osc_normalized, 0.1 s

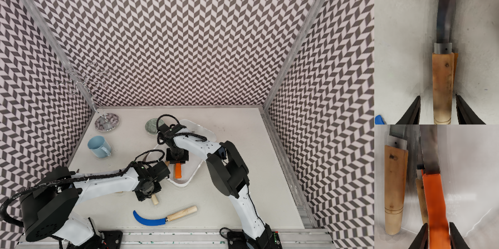R 320 -5 52, 0 0 -100, 3 -100 0, 25. L 192 126 19, 13 11 -98, 52 -86 -2, 45. Camera -41 -58 798, 63 1 -78, 0 -100 -1

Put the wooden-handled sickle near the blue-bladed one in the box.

[0.000, 0.000, 0.000, 0.000, 0.000, 0.000, 1.00, 0.000, 0.000, 0.000, 0.000, 0.000, 0.000, 0.03]
